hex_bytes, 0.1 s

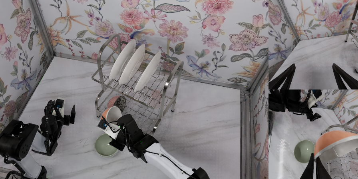R -100 1018 529, -60 61 51, 45 -27 85, 5. L -339 1091 713, 11 16 98, 97 18 -14, 94. Camera 1204, 0 80 59, 100 0 0

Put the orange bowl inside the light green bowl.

7F77C680783175B75FFFF800800800800800800000
